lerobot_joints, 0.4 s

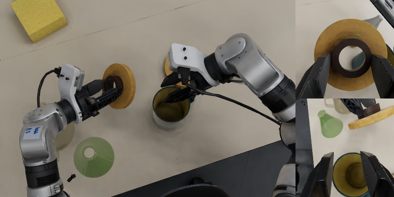R joints -78 -52 41 15 46 52 70, 310 -39 164, -6 79 -60, 94 -15 -30, 33. L joints -53 34 0 15 -35 66 -51, 366 68 117, 38 -85 -38, -65 -53 54, 48. Camera 102 50 925, 26 -6 -96, -23 -97 0
{"right_j1.pos": -78.3, "right_j2.pos": -52.2, "right_j3.pos": 41.1, "right_j4.pos": 14.5, "right_j5.pos": 46.1, "right_j6.pos": 51.9, "right_j7.pos": 70.1, "right_grip.pos": 39, "left_j1.pos": -53.2, "left_j2.pos": 33.7, "left_j3.pos": 0.1, "left_j4.pos": 14.6, "left_j5.pos": -35.0, "left_j6.pos": 65.9, "left_j7.pos": -50.6, "left_grip.pos": 57}

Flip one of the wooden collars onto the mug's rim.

{"right_j1.pos": -64.3, "right_j2.pos": -50.0, "right_j3.pos": 30.4, "right_j4.pos": 14.9, "right_j5.pos": 55.0, "right_j6.pos": 38.2, "right_j7.pos": 70.4, "right_grip.pos": 40, "left_j1.pos": -40.8, "left_j2.pos": 25.0, "left_j3.pos": 16.7, "left_j4.pos": 2.2, "left_j5.pos": -46.6, "left_j6.pos": 68.5, "left_j7.pos": -45.8, "left_grip.pos": 5}
